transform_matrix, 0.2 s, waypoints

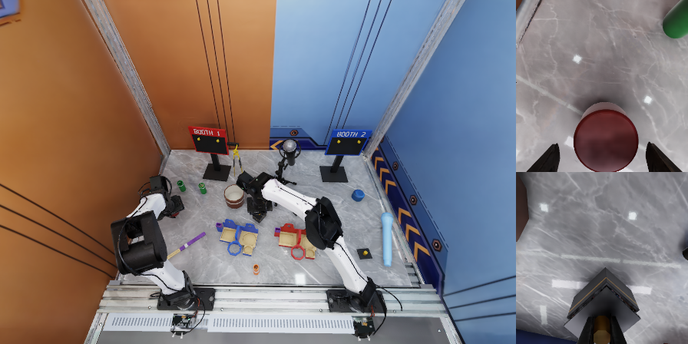R 329 44 52, 10 0 -99, 9 -100 0, 13. L 337 438 48, 33 19 -93, 50 -87 0, 71. Camera -122 41 892, 63 1 -78, 1 -100 -1
right matrix: 0.991 0.085 0.103 0.329 0.085 -0.996 0.004 0.044 0.103 0.004 -0.995 0.052; gripper: 0.013
left matrix: 0.802 0.499 0.328 0.337 0.462 -0.867 0.190 0.438 0.379 -0.001 -0.925 0.048; gripper: 0.071

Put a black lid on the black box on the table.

right matrix: 0.991 0.086 0.102 0.329 0.086 -0.996 0.005 0.044 0.102 0.004 -0.995 0.052; gripper: 0.007
left matrix: 0.802 0.499 0.328 0.337 0.462 -0.867 0.189 0.437 0.379 -0.001 -0.926 0.048
